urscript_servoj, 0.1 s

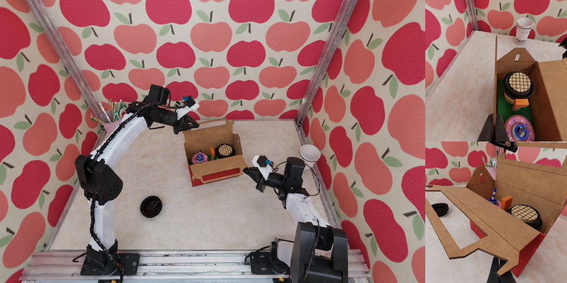R joints -11 67 27 9 -67 -33, 291 -202 175, 50 84 -21, 86 -50 6, 0. L joints -22 121 125 -51 44 36, 445 -8 278, 19 -83 -53, -97 -22 0, 3. Camera -139 -82 861, 65 1 -76, -1 -100 -2
servoj([-0.1918, 1.1779, 0.4709, 0.1602, -1.1742, -0.5760]) # right
rq_move(255) # right
servoj([-0.3881, 2.1107, 2.1877, -0.8868, 0.7703, 0.6201]) # left
rq_move(247) # left

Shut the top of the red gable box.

servoj([-0.1425, 1.1391, 0.5734, 0.0842, -1.1110, -0.4724]) # right
servoj([-0.4035, 2.0747, 2.1355, -0.8412, 0.7475, 0.5979]) # left
rq_move(255) # left
